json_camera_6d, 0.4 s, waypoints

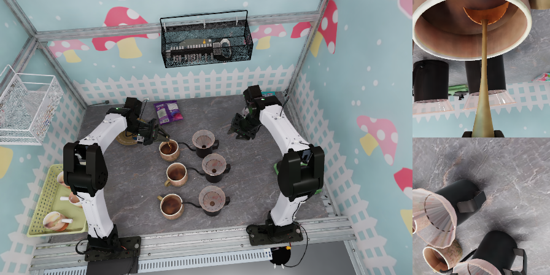R 113 -13 907, -40 37 84, 85 48 20, 39. L -170 3 953, 75 31 58, 3 -89 45, 16. Camera 933, -2 -55 -84
{"right": {"position": [0.113, -0.013, 0.907], "rotation": [0.326, -0.796, 0.510, 0.855, 0.479, 0.201], "gripper": 0.039}, "left": {"position": [-0.170, 0.003, 0.953], "rotation": [-0.658, 0.321, 0.681, 0.029, -0.893, 0.449], "gripper": 0.016}}

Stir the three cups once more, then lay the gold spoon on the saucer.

{"right": {"position": [0.113, -0.013, 0.906], "rotation": [0.326, -0.796, 0.510, 0.854, 0.479, 0.202], "gripper": 0.040}, "left": {"position": [-0.150, 0.014, 0.944], "rotation": [-0.677, 0.293, 0.676, 0.045, -0.899, 0.436], "gripper": 0.000}}
